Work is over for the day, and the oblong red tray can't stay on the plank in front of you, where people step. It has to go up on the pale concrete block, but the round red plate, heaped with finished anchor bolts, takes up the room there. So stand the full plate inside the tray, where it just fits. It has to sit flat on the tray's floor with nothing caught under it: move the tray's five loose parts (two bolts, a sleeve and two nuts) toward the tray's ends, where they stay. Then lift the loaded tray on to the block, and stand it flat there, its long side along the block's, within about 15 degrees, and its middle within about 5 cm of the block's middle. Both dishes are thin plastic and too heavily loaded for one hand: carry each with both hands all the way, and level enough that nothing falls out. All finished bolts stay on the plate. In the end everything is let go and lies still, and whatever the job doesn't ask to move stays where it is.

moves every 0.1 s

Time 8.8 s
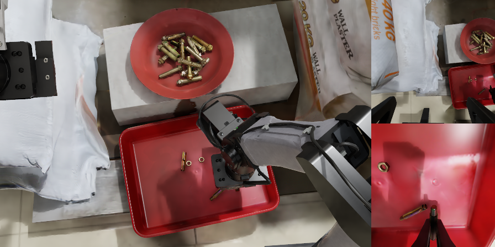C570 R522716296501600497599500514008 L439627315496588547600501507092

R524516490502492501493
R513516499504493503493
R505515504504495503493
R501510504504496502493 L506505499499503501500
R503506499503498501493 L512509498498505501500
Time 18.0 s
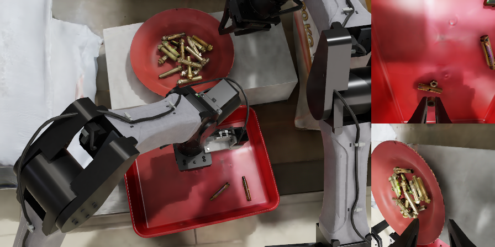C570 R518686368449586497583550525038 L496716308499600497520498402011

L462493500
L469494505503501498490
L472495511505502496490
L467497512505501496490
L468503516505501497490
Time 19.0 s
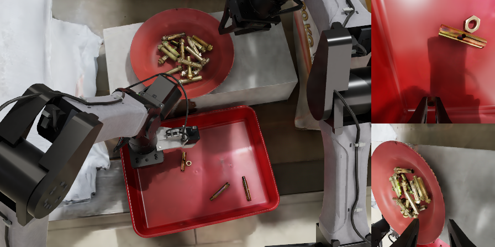C570 R518685368449586497583550526038 L474723311500600498520498402011

L491504494501501500514
L494501497501500500513
L497498502502500500511
L497497501
L496497500
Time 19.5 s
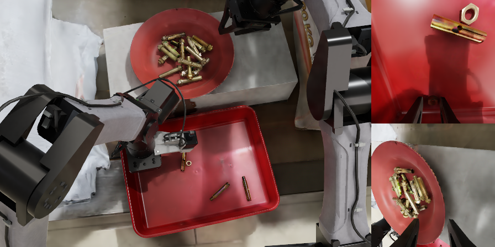C570 R518685368449586497583550526038 L474724310500600498519498402023

L496497500
L496485500
L497473501
L511467496501495500500
L522466488501491501500
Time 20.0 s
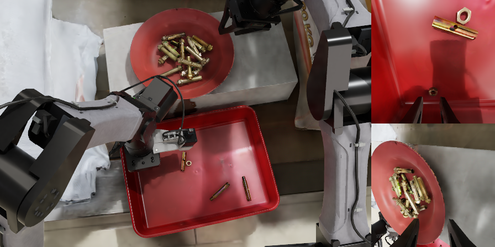C570 R518685368449586497583550526038 L474720310501600499521499402023

L527472486500489501500
L534480481499486501512
L535485481499482501512
L539488480500479501506
L529492484499483502500
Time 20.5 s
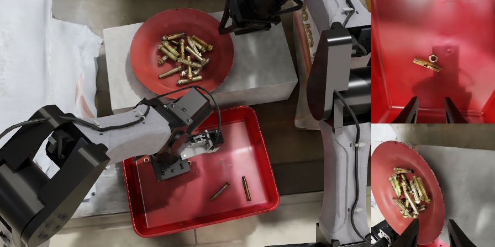C570 R518685368449586497583550526038 L489715304502600501533500406034

L528497483498482502509
L527502481497480503509
L533503478498478504505
L527502480498483503500
L526502482498483503500
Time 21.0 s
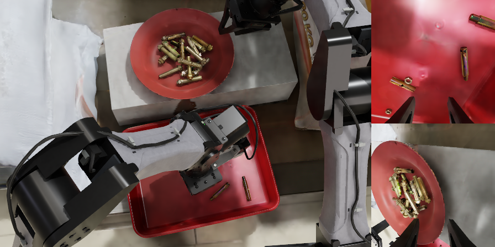C570 R518685368449586497583550526038 L502715299502600500547499412043

L522503484498483503500
L524504485498483503500
L522504484499486503500
L517503486499488503500
L511505489499490504500
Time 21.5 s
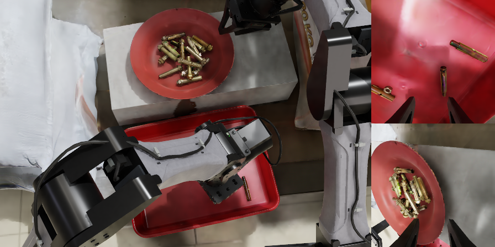C570 R518685368449586497583550526038 L511717295502600500560499420043

L507507492499492504500
L505508493499494504500
L504508493499495503500
L506507494500496503500
L507506494500497502500
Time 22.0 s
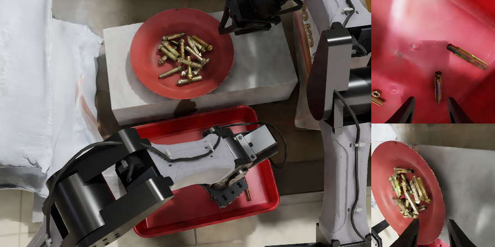C570 R518685368449586497583550526038 L512720293501600499565499424043

L509506495500497501500
L507504496
L507503497
L507501498
L507501498
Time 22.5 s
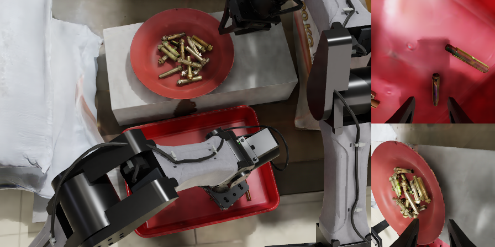C570 R518685368449586497583550526038 L513721292500600498566499425043

L507501498
L507500498
L506500498
L503500500
hold
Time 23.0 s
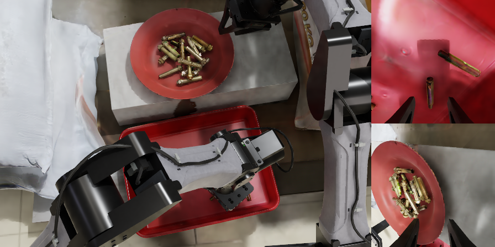C570 R518685368449586497583550526038 L515721292500600499566499425043

L498501500
L498500500
hold
L498500500
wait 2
L499506501
L499512501
L499511501
L501507502
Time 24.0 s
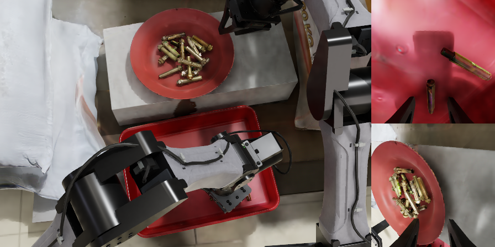C570 R518685368449586497583550526038 L514724291498600497567500426043

L504502504
L504502504
L504502504
L504503504
L504503503
L504504503
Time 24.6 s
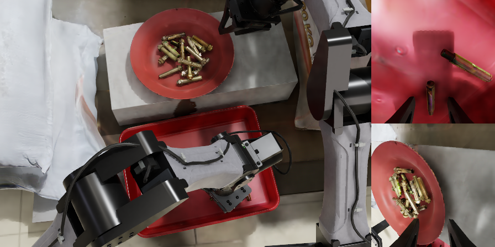C570 R518685368449586497583550526038 L514725291498600498567500426043

L504503503501500498460
L503502503501500498460
L504502503501501498480
L504502503501501498493
L503502503501500498493
L502502502501500499493
L501491502
L500480502501499499493
L487474498501492499493
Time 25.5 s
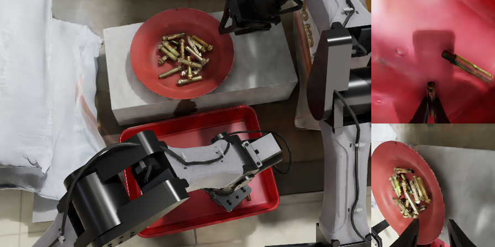C570 R518685368449586497583550526038 L514725291498600498567500426008

L476467496501485499493
L476468495501485499493
L471475496501483498493
L463484495501480499493
L460489494500481500493
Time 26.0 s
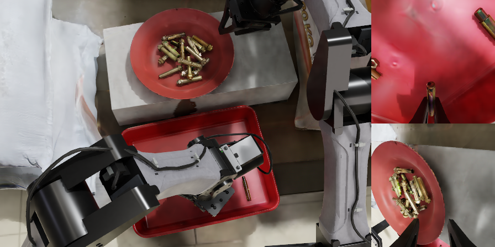C570 R518685368449586497583550526038 L502720287497600497579501438008

L464490495501479498493
L467492497502478497493
L471492497502480496493
L471497497502480497493
L472501497503480496493
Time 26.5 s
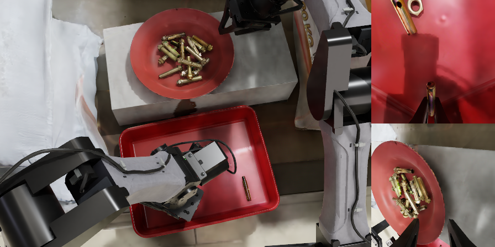C570 R518685368449586497583550526038 L488721283496600497591502458008

L479505498502485496493
L488506501502490496493
L496502502503495496493
L493500498502497497493
L491498496501497499514
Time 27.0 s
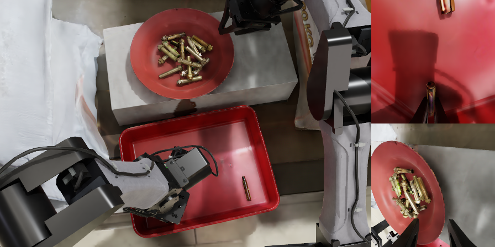C570 R518685368449586497583550526038 L483725282499600498594501466008

L493496497501497499515
L495494498500498499512
L496494498
L496494498
L496494498
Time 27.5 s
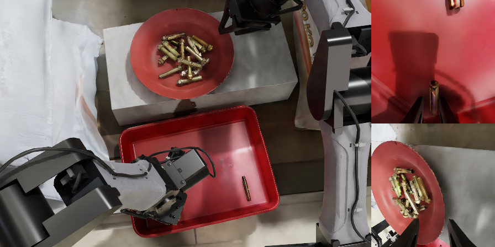C570 R518685368449586497583550526038 L482725282498600499594501467021

L498484498
L500474499
L505468510504501498506
L508467519507502499506
L514477530510503498517
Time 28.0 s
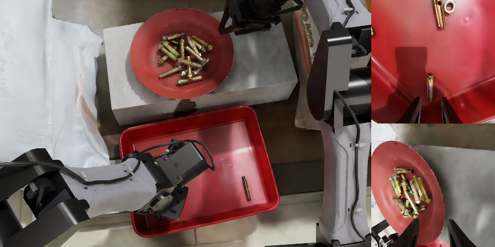C570 R518685368449586497583550526038 L485716285505600504594496467030

L519487538512505498514
L518495541513506499507
L519501542514506499505
L518506539514506499505
L517507536513506499500
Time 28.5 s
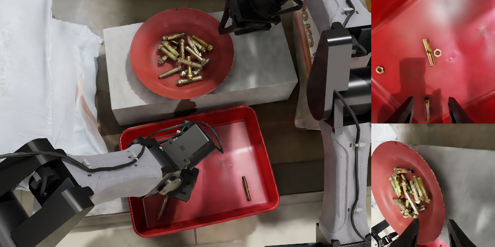C570 R518685368449586497583550526038 L491715297509598515593497463045

L517505534512505499500
L516503530511504499500
L513505525510504500500
L509508520508503500500
L508509518507502501500
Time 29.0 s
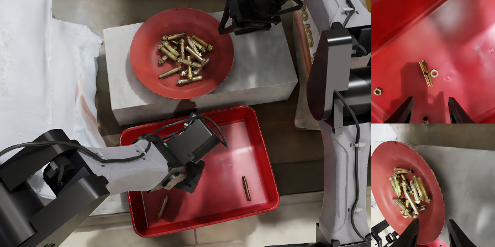C570 R518685368449586497583550526038 L494717302512597521592497460045

L507509518506502501500
L507509518506502501500
L507508518506502501500
L507507517506501500500
L507504515506501501500
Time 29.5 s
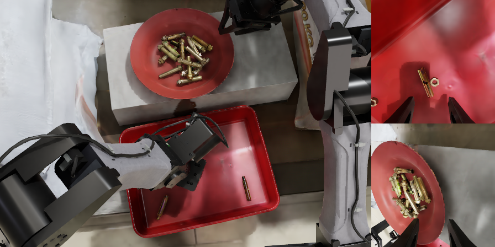C570 R518685368449586497583550526039 L495720304513597522591497459045

L506502514506501501500
L505501513505501501500
L504502512505501501500
L504502511505501501500
L503502511505501502500
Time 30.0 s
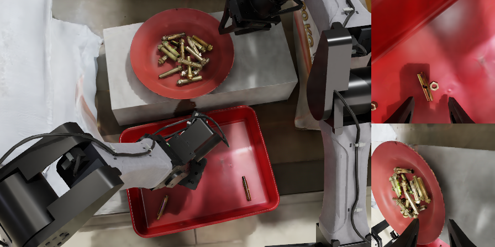C570 R518685368449586497583550526039 L495721305513596524591498459045

L503501509504501502500
L502500507
L501500503
hold
hold
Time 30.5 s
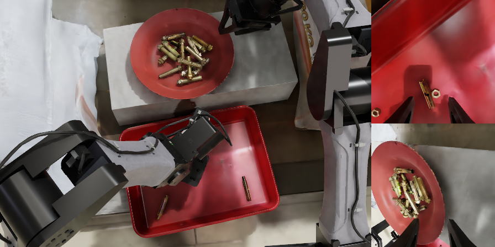C570 R518685368449586497583550526039 L496721308512596527591501458045

hold
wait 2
L500503500499502500495
L500506500499503500495
L501508501499505499500
L501508502499505499500
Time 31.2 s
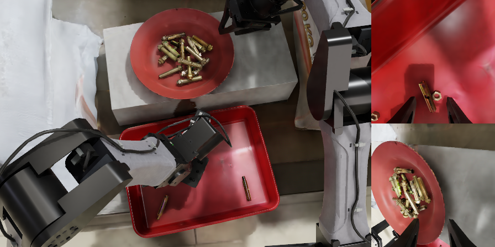C570 R518685368449586497583550526039 L496722308511596527590502456041

L501505502499503498500
L501503500499502498500
L502501498498502498500
L501501497
L500501496
